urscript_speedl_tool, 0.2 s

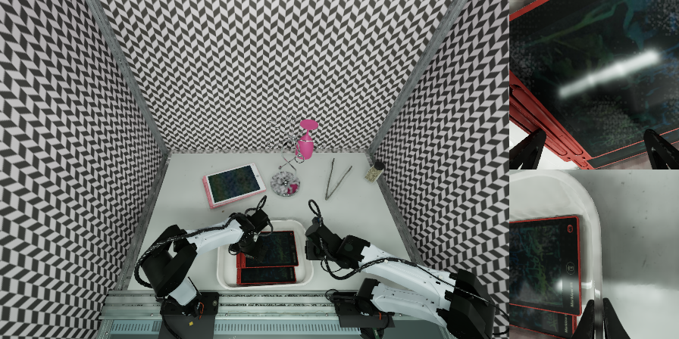R 200 836 280, -23 90 36, 97 23 4, 8. L -24 874 272, 10 99 -7, 92 -12 -37, 91. Camera 910, -1 78 63, 100 1 0

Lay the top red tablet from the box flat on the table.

speedl(in_tool([0.000, 0.000, 0.000, 0.00, 0.00, 0.00]), a=5) # right
rq_move(255) # right
speedl(in_tool([-0.004, 0.036, 0.005, 0.00, 0.00, 0.00]), a=5) # left
rq_move(0) # left
